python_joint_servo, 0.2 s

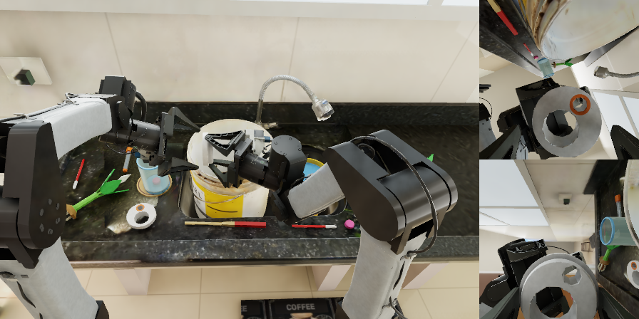R joints 23 104 36 68 -37 91, 366 34 236, 50 87 1, 0 1 -100, 76. L joints -2 98 73 -40 60 -94, 366 71 246, 18 -87 -46, 93 0 37, 92. Camera -120 6 702, 70 -6 -71, -4 -100 4
right.servo_j([0.399, 1.809, 0.633, 1.186, -0.646, 1.583])
right.gripper.move(0.076)
left.servo_j([-0.033, 1.719, 1.275, -0.697, 1.048, -1.634])
left.gripper.move(0.092)

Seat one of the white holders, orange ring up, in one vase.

right.servo_j([0.399, 1.809, 0.633, 1.186, -0.646, 1.582])
right.gripper.move(0.069)
left.servo_j([-0.054, 1.711, 1.253, -0.640, 1.021, -1.713])
